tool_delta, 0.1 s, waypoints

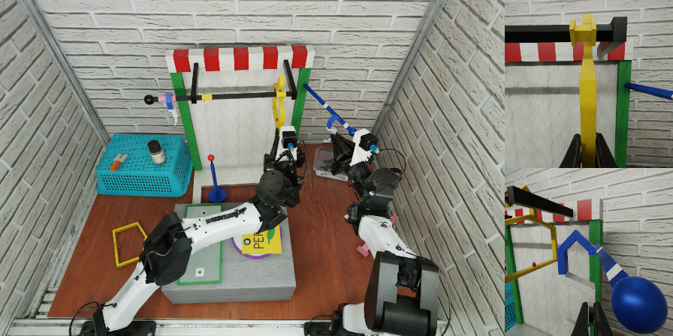R 232 543 539, -42 -26 87, 90 0 43, 5. L 79 522 534, -6 -26 96, 100 0 7, 12. Camera 903, 1 78 62, 100 -1 0

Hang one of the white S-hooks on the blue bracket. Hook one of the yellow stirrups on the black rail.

R498516503502500501495 L509496483501500499488
